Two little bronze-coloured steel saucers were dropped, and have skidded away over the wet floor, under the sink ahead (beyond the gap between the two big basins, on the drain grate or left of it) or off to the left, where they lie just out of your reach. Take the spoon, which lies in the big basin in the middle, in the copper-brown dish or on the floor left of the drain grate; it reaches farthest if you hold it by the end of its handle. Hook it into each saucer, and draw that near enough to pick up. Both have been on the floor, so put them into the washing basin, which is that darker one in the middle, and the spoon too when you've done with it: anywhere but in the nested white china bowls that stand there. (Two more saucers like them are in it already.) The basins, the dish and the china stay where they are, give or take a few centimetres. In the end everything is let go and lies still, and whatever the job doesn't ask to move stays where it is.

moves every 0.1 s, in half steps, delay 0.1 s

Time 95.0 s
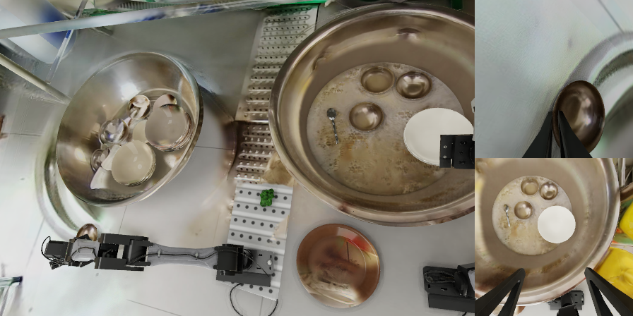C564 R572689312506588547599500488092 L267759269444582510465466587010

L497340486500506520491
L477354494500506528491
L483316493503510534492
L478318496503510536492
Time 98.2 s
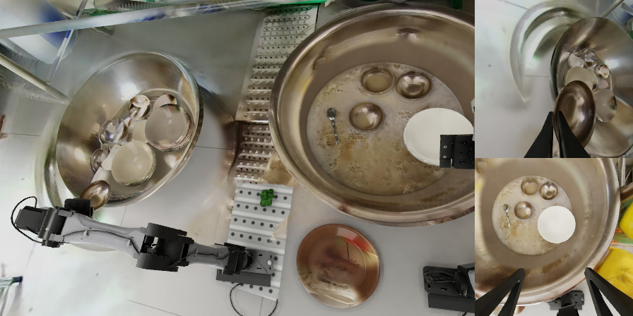C564 R572689312506588547599500488092 L323691293457581539520466592008

L595538554492524477492
L595538552492524479492
L595538550492524479492
L596540546490524479492
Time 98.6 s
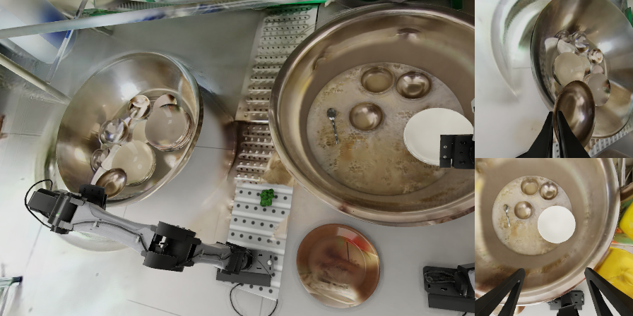C564 R572689312506588547599500488092 L336691303466584543531467589008

L594540544490524479492
L594542542488524479492
L596542540488524481492
L596542538488524481492
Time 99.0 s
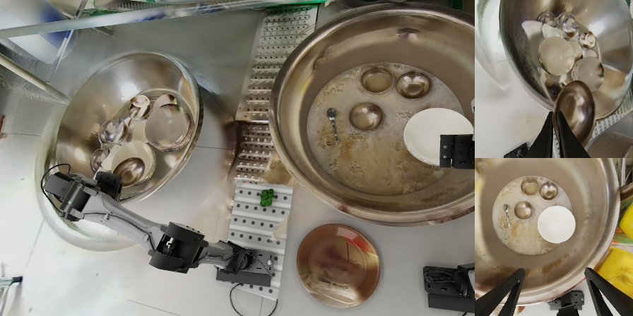C564 R572689312506588547599500488092 L348692311475585545542467585008

L595542534486522481492
L595542530486522481492
L595544528486522481492
L594544524485520483492
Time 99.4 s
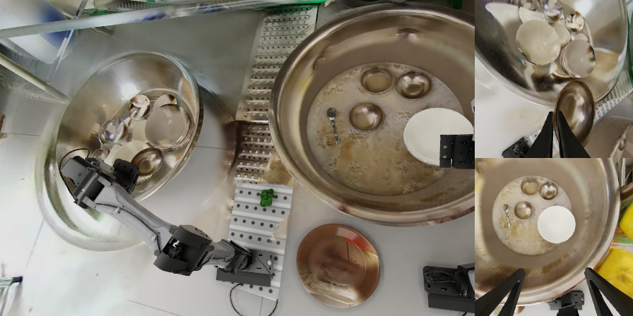C564 R572689312506588547599500488092 L362693319484587547553467578008

L594542524487518483492
L596542522487518483492
L592542518487516483492
L592540516487516483492
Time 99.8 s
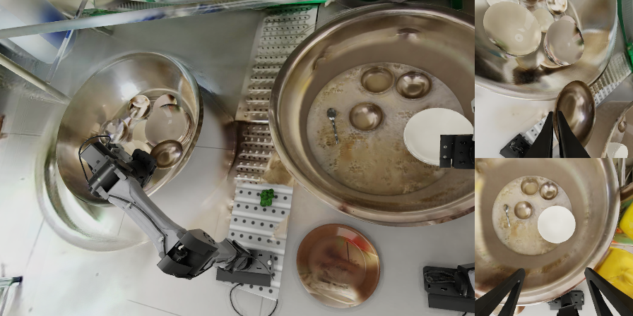C564 R572689312506588547599500488092 L376694325493587548564467569008

L592540516487514483492
L592540516487514483492
L592538514487514483492
L592538514488514483492
